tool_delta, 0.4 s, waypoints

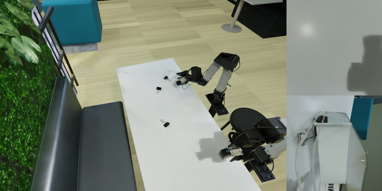R 293 912 1047, -68 35 65, -27 -94 23, 41. L 413 775 292, -29 95 -9, -28 0 96, 26. Camera 979, -1 74 67, 100 1 0

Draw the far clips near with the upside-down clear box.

R522589553487505499459 L500500500500500500499
